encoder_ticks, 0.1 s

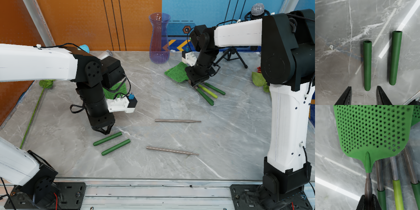R joints 19 120 91 -46 -1 -7, 430 -148 46, 25 11 -96, 46 -89 2, 9. L joints -36 83 53 -61 0 26, 188 172 63, 0 0 -100, -88 -48 0, 31. Camera -157 -1 541, 68 1 -73, 1 -100 0
2269,3412,3088,1524,2038,1963,9,1641,2990,2653,1356,2048,2347,31

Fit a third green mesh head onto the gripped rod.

2271,3451,3110,1536,2030,1970,0,1637,2989,2652,1348,2046,2343,32
